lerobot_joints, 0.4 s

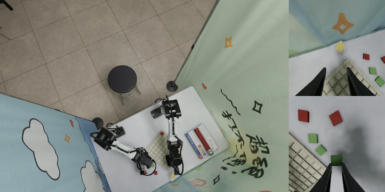R joints 32 89 51 -39 8 53, 264 -90 41, 25 1 -97, -36 -93 -10, 23. L joints -19 93 53 -7 -1 0, 404 89 93, 66 -22 -72, -32 -95 -1, 50. Camera 133 -10 1358, -22 11 -97, 46 89 0
{"right_j1.pos": 32.4, "right_j2.pos": 88.9, "right_j3.pos": 50.8, "right_j4.pos": -39.3, "right_j5.pos": 7.6, "right_j6.pos": 52.9, "right_grip.pos": 25, "left_j1.pos": -19.4, "left_j2.pos": 92.9, "left_j3.pos": 53.4, "left_j4.pos": -6.8, "left_j5.pos": -0.9, "left_j6.pos": -0.3, "left_grip.pos": 53}

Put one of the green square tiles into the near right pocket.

{"right_j1.pos": 34.2, "right_j2.pos": 86.5, "right_j3.pos": 53.5, "right_j4.pos": -44.4, "right_j5.pos": 3.9, "right_j6.pos": 46.1, "right_grip.pos": 14, "left_j1.pos": -12.4, "left_j2.pos": 79.3, "left_j3.pos": 50.7, "left_j4.pos": -22.3, "left_j5.pos": -0.5, "left_j6.pos": -0.7, "left_grip.pos": 53}
